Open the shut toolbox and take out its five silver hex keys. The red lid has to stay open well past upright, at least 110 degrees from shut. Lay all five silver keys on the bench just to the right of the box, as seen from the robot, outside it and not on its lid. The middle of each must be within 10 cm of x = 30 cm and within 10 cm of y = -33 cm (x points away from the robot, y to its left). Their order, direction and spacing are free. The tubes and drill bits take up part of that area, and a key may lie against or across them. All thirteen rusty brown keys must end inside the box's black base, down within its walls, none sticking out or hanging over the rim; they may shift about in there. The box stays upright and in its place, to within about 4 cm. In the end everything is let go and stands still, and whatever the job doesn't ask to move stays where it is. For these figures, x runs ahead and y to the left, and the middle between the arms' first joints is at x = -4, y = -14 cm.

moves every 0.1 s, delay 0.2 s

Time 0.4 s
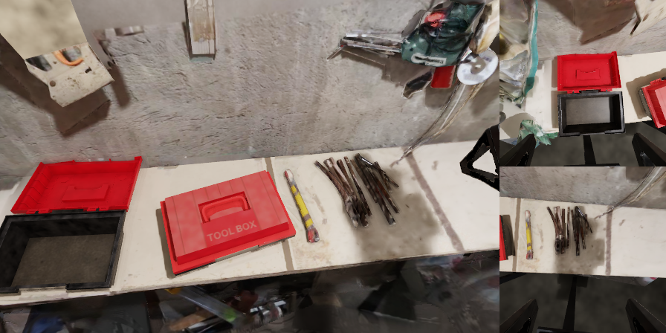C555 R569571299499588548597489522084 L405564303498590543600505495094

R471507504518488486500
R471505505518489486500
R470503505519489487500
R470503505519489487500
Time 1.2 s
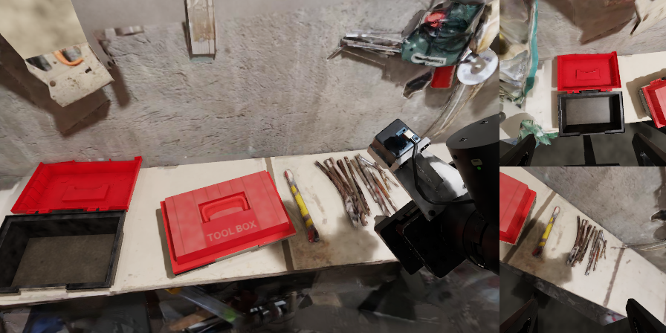C555 R546585293499573568572454551084 L405564303498590543600505495094

R467502503519489489500
R465502503519488489500
R464504502518487488500
R464504502518487489500
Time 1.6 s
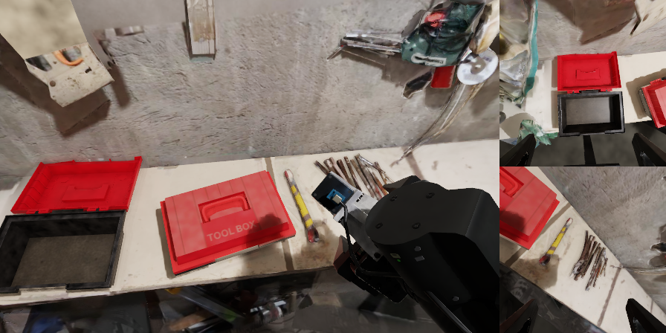C555 R535591290495564577555438556084 L405564303498590543600505495094

R462503501518487489500
R461503501517486490500
R460503500517486490500
R460503499517485490500
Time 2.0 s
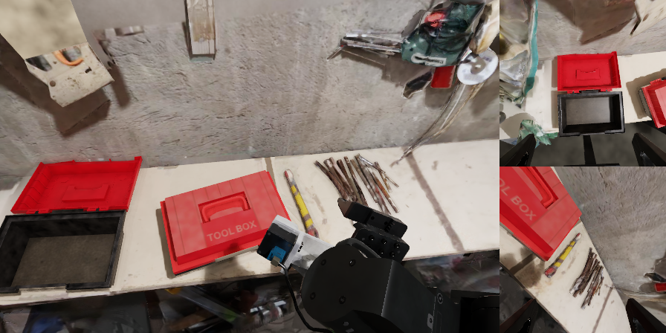C555 R524597288489556582534424556084 L405564303498590543600505495094

R458504498517485490500
R457506498517484490500
R469499501513490495500
R469500500513490496500
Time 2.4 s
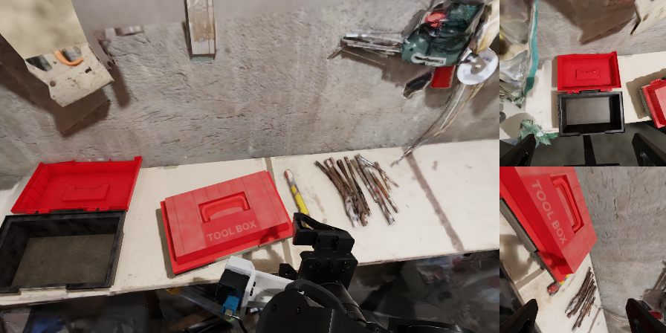C555 R513604287481548586512414550084 L405564303498590543600505495094

R466501500513489496500
R470504499511490496500
R471507499511490495500
R472503500510491497500
